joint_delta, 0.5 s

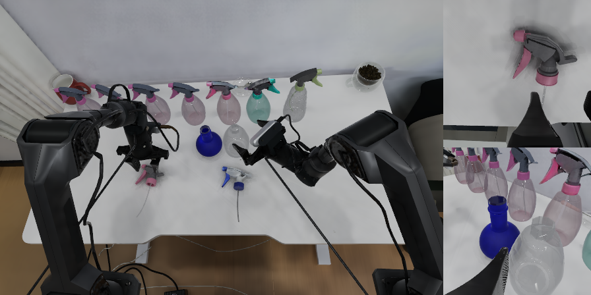R joints 27 143 -59 -17 -62 2, 424 -10 125, 67 67 -33, 71 -70 2, 99. L joints -3 133 -79 7 54 -4, 348 298 88, -24 10 -96, -10 -99 -8, 47. Camera 2 -1 850, 47 9 -88, 0 -100 -10

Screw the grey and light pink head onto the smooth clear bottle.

R505518486485507505501 L500500500500500500499
